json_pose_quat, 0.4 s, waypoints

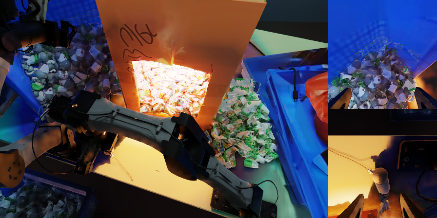R 33 168 460, 0 7 -100, 0 100 7, 54. L 270 361 687, 86 4 -51, 3 -100 -2, 92. Camera -131 -88 1107, 47 15 -87, 30 -95 0
{"right": {"position": [0.033, 0.168, 0.460], "rotation": [0.001, 0.000, 0.999, 0.034], "gripper": 0.054}, "left": {"position": [0.270, 0.361, 0.687], "rotation": [0.017, -0.870, -0.007, -0.493], "gripper": 0.092}}

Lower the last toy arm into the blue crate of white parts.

{"right": {"position": [0.071, 0.175, 0.456], "rotation": [0.035, -0.093, 0.995, 0.003]}}
